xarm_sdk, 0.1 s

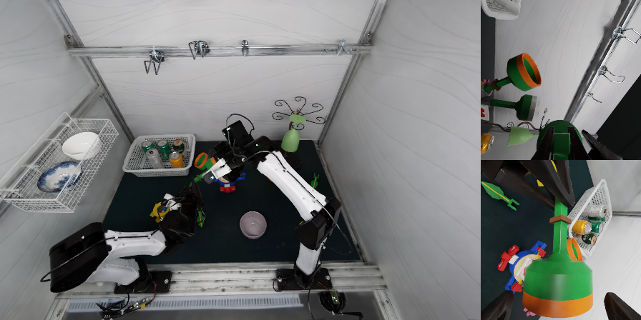R 325 15 311, 34 59 -74, 52 54 66, 87. L 290 116 255, 99 -1 14, -13 29 95, 12. Camera -135 -60 882, 65 -1 -76, -2 -100 0
right.set_servo_cartesian([324.7, 15.1, 311.0, 138.0, -7.2, 142.3])
right.set_gripper_position(839)
left.set_servo_cartesian([290.3, 116.3, 254.5, 81.8, 16.7, 87.3])
left.set_gripper_position(111)

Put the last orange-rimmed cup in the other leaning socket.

right.set_servo_cartesian([332.0, 23.4, 300.6, 138.3, -7.4, 141.6])
right.set_gripper_position(850)
left.set_gripper_position(0)
